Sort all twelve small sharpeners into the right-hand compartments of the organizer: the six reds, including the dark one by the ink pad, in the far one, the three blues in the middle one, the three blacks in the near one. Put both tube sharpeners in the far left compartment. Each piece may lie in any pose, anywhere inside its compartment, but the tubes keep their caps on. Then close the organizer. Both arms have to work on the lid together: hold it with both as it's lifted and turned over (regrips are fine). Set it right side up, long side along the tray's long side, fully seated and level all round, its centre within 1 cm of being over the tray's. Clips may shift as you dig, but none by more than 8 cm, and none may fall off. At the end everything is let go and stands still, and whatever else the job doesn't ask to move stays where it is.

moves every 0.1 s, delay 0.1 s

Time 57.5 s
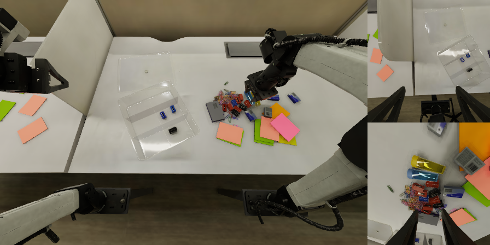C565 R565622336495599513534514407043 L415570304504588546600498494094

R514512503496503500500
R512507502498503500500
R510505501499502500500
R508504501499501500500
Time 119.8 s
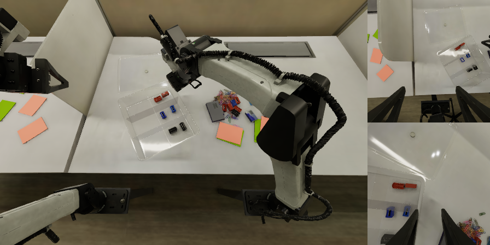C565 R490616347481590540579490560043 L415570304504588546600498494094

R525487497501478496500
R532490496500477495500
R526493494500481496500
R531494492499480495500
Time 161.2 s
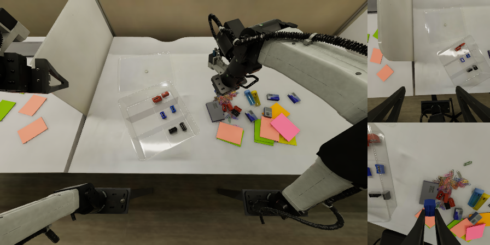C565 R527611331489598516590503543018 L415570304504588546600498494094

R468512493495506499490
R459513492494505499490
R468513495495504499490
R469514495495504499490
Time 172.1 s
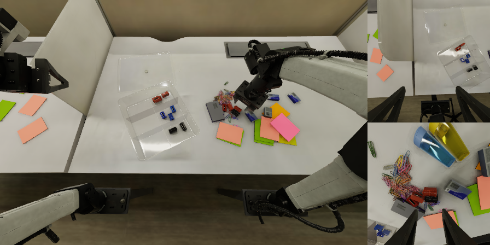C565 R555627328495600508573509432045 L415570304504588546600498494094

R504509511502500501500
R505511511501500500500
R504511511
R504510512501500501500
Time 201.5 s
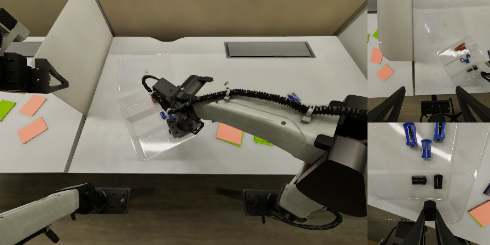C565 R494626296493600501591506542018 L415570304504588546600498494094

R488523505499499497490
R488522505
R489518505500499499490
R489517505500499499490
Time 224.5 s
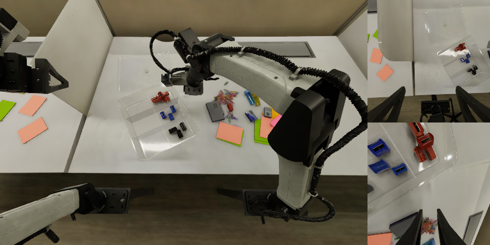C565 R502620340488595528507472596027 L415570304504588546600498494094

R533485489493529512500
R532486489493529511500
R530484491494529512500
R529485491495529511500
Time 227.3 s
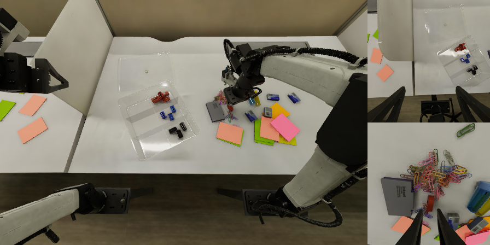C565 R546631332499600506594499534027 L415570304504588546600498494094

R502506495497501502500
R502505495497501502500
R502505496497501502500
R502505496497502502500
R502505496497502502500
R502504496497501502500
R502504496497501502500
R502504496497501502500
R502504496497502502500
R502503496497502502500
R502503496498502502500
R502503496498501503500
R502503496498501502500
R502503496497501502500
R502503496497502502500
R502503496498502502500
R501503496498501502500
R502503496498501502500
R502506495497507502500
R503509494496513502500
R504512493495518501500
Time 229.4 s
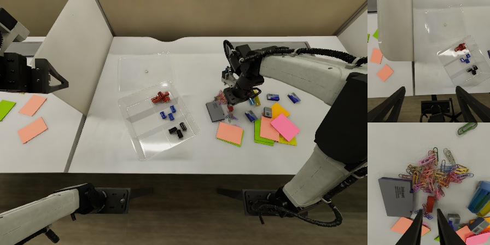C565 R547632332499600505594499533027 L415570304504588546600498494094

R504514492494521501500
R506517491494517500500
R507518491493513500500
R507518491493509500500
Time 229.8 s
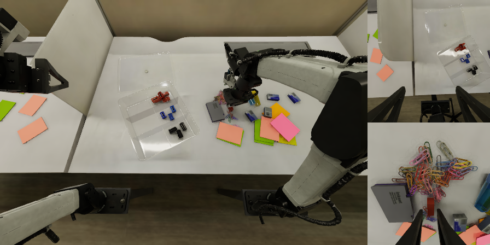C565 R547635332500600502598500520027 L415570304504588546600498494094

R506518493494506500500
R505515495495505500500
R504512496496504501500
R504508496496504501500
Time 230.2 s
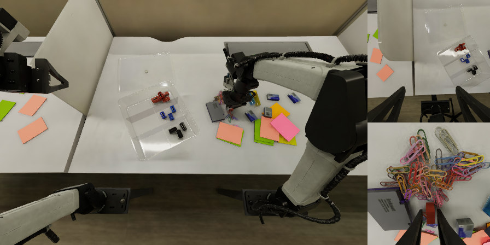C565 R547640331501600498599500517027 L415570304504588546600498494094

R504505496497504501500
R504504497498504501479
R504504497497504501479
R504504497497504501491
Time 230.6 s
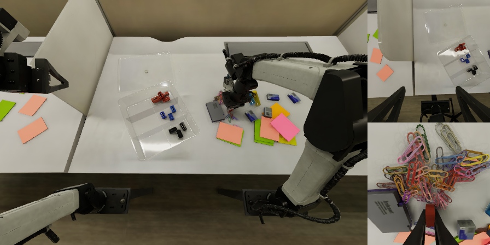C565 R547640331501600498599500517014 L415570304504588546600498494094

R504504497497504501494
R504504497497504501494
R504504497497504501494
R504487497502504502490
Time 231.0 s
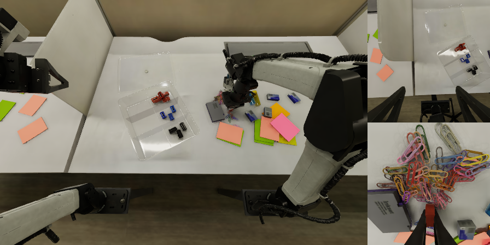C565 R547640331500600498599500516012 L415570304504588546600498494094

R503469497507503503490
R502453498512502503490
R501437498516501504490
R499433500518500505490
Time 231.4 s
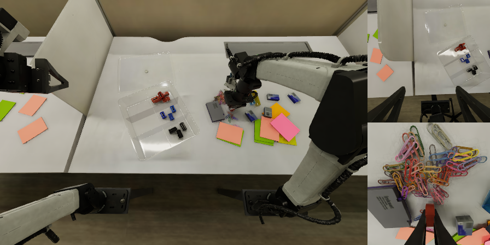C565 R548636330498600501599502513012 L415570304504588546600498494094

R500440498516500504490
R501463494510500502490
R502480492505499501490
R502489492
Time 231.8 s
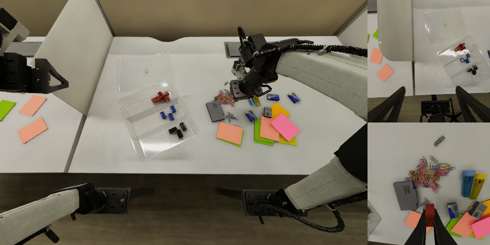C565 R548622332494599515599504513012 L415570304504588546600498494094

R501488494
R501486496503499501490
R500486496503499501490
R500486496503499501490
R500486496503499501490
R500486496503499501490
R500486496503499501490
R500486496503499500490
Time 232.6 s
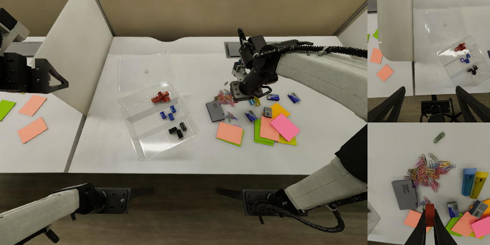C565 R548622331495599515599504513012 L415570304504588546600498494094

R501489496
R500495496
R500500496
R500501496
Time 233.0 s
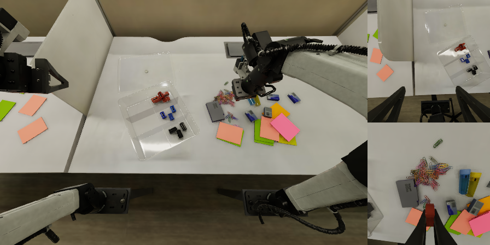C565 R548618331494598518599504513012 L415570304504588546600498494094

R500501496
R500501497
R500501497
R500501498
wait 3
R489496500501498501490
R479493502502496501490
R466489504503494502490
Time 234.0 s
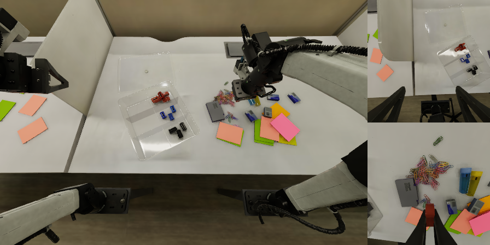C565 R548619331494598517599504514012 L415570304504588546600498494094

R455485506504493503490
R455483510505494504490
R455488512505494504490
R455496511503494504490
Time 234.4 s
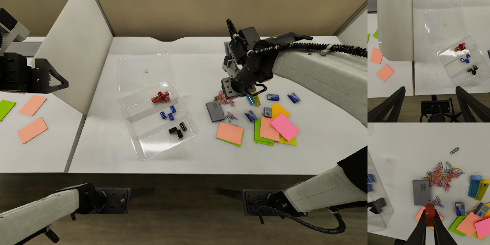C565 R536614331490597521597505523012 L415570304504588546600498494094

R454501510502494503490
R451505511502493503490
R450505511503493503490
R450504512504493504490
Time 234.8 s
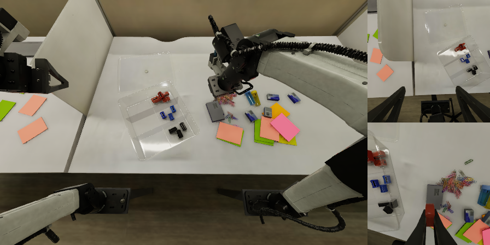C565 R523612331486596523595506531012 L415570304504588546600498494094

R448504514505493505490
R446503516506493506490
R445503519507493506490
R443502519507492507490
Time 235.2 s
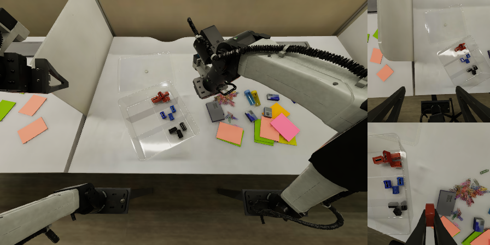C565 R511613331482596523592507539012 L415570304504588546600498494094

R441502519508492507490
R442502518508492507490
R440503517507491507490
R440504517507491507490
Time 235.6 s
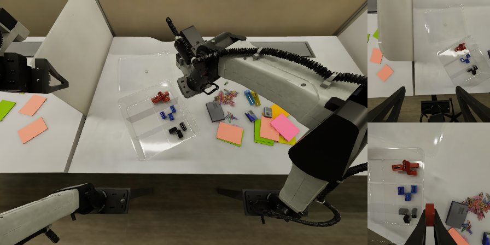C565 R496612333477594526588508548012 L415570304504588546600498494094

R441504517507491507490
R442508515506491506490
R441511514506491506490
R446512512505492505490
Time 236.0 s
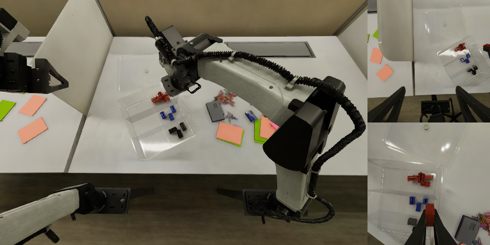C565 R482612336471591529584509554012 L415570304504588546600498494094

R454525509502493502490
R460536508499495500490
R472535505498496499490
R483542501496497497490
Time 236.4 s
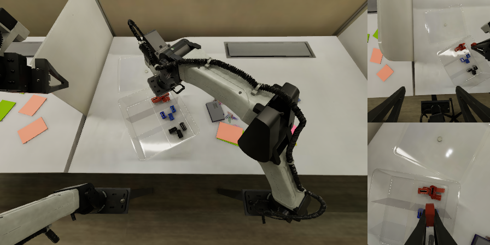C565 R469616338467590530580510559012 L415570304504588546600498494094

R490540498495498496490
R489538499496498497490
R489533500497498498490
R490531499497498498490
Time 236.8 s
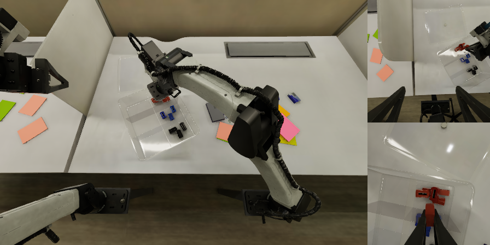C565 R469625338471592526581509559012 L415570304504588546600498494094

R490527499498498498490
R490526499498498499490
R490524499498498499490
R489513500500498500490
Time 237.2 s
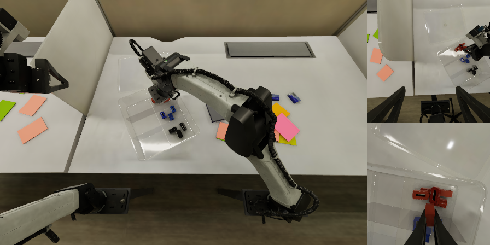C565 R469629338473593524581508558012 L415570304504588546600498494094

R489504501501498502490
R489503501501498502490
R489504500501498502490
R489504500501498502490
R489504500501498502490
R489504500501498502490
R489504500501498502490
R489504501
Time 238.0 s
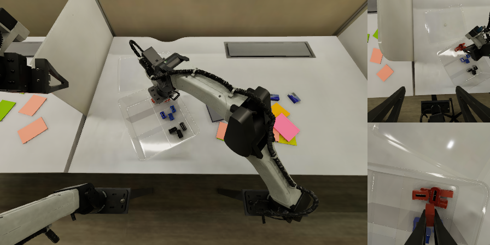C565 R469630338473593524581508559012 L415570304504588546600498494094

R491503502
R493505503
R496507503
R496507503
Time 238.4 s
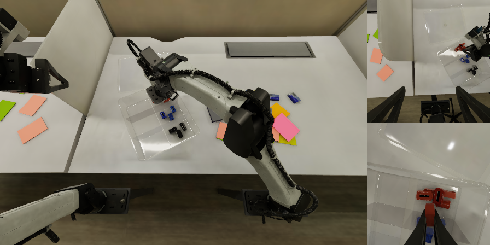C565 R467629337472593525580509560012 L415570304504588546600498494094

R496508503
R496507503
R496507503
R496507503
R496507503
R496508503
R496508503
R497507503
R497505503
R497504503
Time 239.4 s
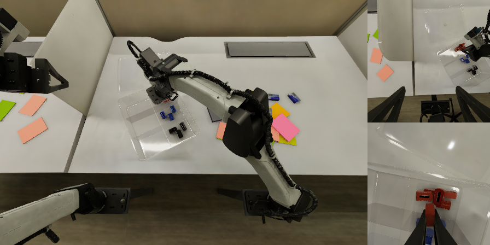C565 R467630337472593524580509560012 L415570304504588546600498494094

R497504503
R497504503
R497504503
R497504503
R497504503
R497504503
R498504503
R498504503
R498503502
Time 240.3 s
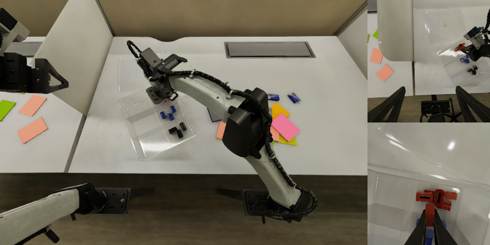C565 R467630337471593524580509560012 L415570304504588546600498494094

R498503502
R498503502
R498503503
R498503502
R498503502
R498503502
R498503502
R498503502
R498503502
R498503502500499500514
R498503502500499500509
R499502502500500500507
R501502500
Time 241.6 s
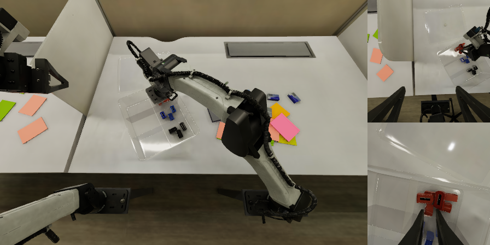C565 R466630338471592525580509560022 L415570304504588546600498494094

R501502500
R501502500
R501502500
R501492500501500501500
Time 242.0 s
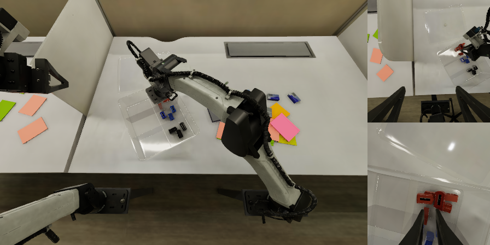C565 R466630338471592525579509560021 L415570304504588546600498494094

R501482500502500502500
R501466500505500504500
R502448500507500506500
R512438501507502507510
R522431502507503507510
R536444503505505504506
R545462505502506501500
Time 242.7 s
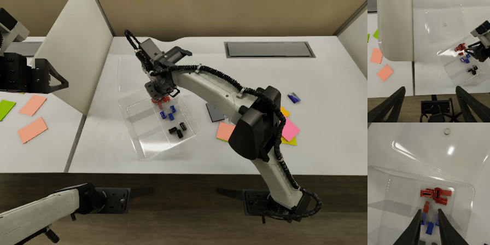C565 R467619337467590528579510560030 L415570304504588546600498494094

R549479508500507499500
R550488509499508498500
R549489506499507498500
R548485504499507498500
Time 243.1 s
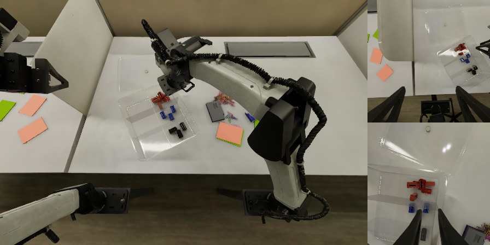C565 R481617339472592527584509554030 L415570304504588546600498494094

R549480505501507499500
R550480505501507499500
R552483504500507499500
R551485504501507499500
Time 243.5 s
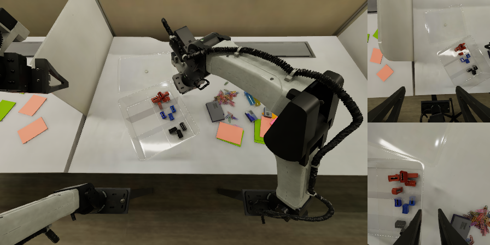C565 R495617341478594526588508547030 L415570304504588546600498494094

R551487503500506498500
R551487502500506498500
R550486502501506498500
R552488500500506498500
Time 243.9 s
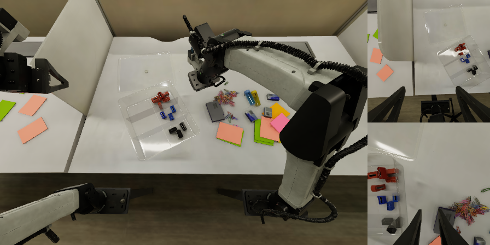C565 R510618344483595525591506540030 L415570304504588546600498494094

R551488499500506498500
R551489500501506498500
R551490499500506498500
R551490499500506498500
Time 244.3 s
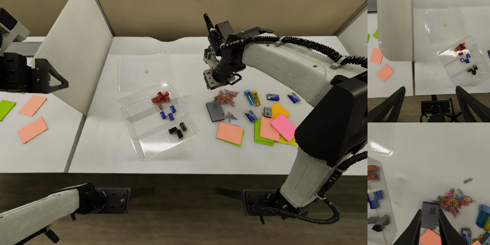C565 R525619346487596524594504533030 L415570304504588546600498494094

R550490499501506498500
R551491497500506498500
R550491497501506498500
R549490498501506498500
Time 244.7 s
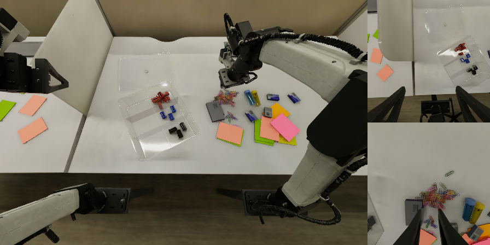C565 R540620348491597523596503526030 L415570304504588546600498494094

R550491498501506498500
R549491498501506498500
R548495497500506498500
R545499496499505498500
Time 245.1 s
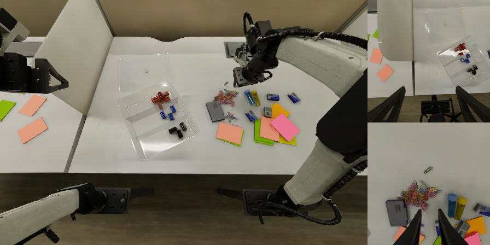C565 R555622350494597522598501519030 L415570304504588546600498494094

R537500495499504498500
R529507494497502498500
R521512493496501498500
R517516493495500499500
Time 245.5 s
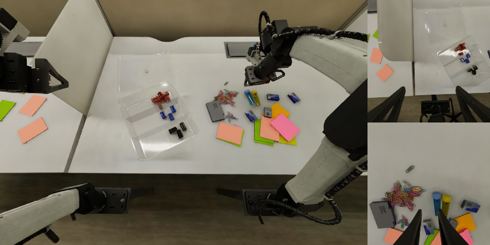C565 R565622351497597522599500514030 L415570304504588546600498494094

R515519493494500499500
R514519493494501499500
R512518493494501499500
R509515493495501499500
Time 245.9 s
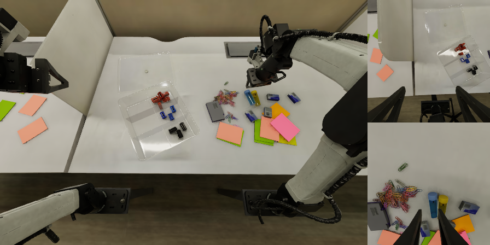C565 R568625351497598519599500514030 L415570304504588546600498494094

R509514494495500499500
R510513494495501499500
R511513495496501499500
R510510495497501500500
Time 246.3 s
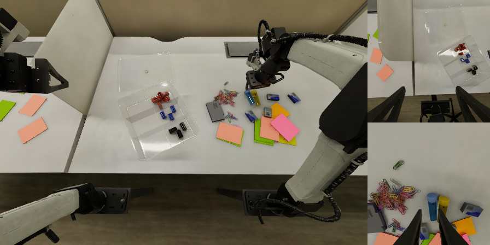C565 R569629350498599516599500515030 L415570304504588546600498494094

R508506495
R507505495
R506505494497501500500
R506505494497501500500
